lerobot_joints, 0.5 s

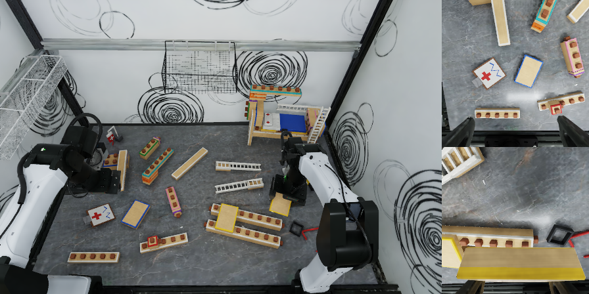R joints 3 93 73 -72 -7 19, 274 -269 123, -4 12 -99, -28 -95 -10, 64. L joints -4 78 82 -79 -2 -5, 265 291 227, 26 0 -97, 0 -100 0, 90. Camera -131 -49 897, 64 -2 -77, -1 -100 1
{"right_j1.pos": 3.0, "right_j2.pos": 93.0, "right_j3.pos": 72.9, "right_j4.pos": -72.0, "right_j5.pos": -7.4, "right_j6.pos": 19.0, "right_grip.pos": 71, "left_j1.pos": -4.4, "left_j2.pos": 78.0, "left_j3.pos": 81.6, "left_j4.pos": -79.2, "left_j5.pos": -2.0, "left_j6.pos": -4.8, "left_grip.pos": 100}

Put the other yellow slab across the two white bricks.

{"right_j1.pos": 13.5, "right_j2.pos": 107.5, "right_j3.pos": 73.5, "right_j4.pos": -83.3, "right_j5.pos": -14.0, "right_j6.pos": 24.5, "right_grip.pos": 25, "left_j1.pos": -4.4, "left_j2.pos": 78.0, "left_j3.pos": 81.6, "left_j4.pos": -79.2, "left_j5.pos": -2.0, "left_j6.pos": -4.8, "left_grip.pos": 100}
